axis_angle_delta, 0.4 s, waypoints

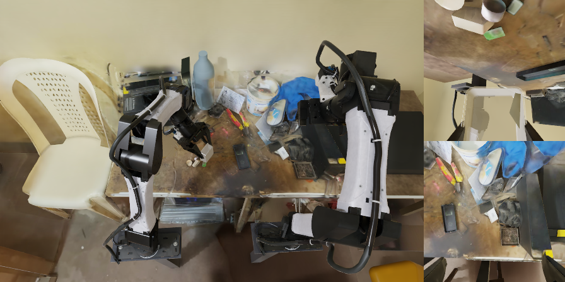R 269 -282 309, 47 -2 -88, -3 -100 1, 92. L 290 33 108, -40 -53 -75, 81 -58 -3, 50. Camera -127 27 845, 53 -2 -85, -5 -100 0

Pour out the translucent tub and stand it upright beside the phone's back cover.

right position: 0.0 0.0 0.0
left position: -0.9 -1.5 0.5; rotation: 0.69 -0.62 -0.36 24.7; gripper: 4.5
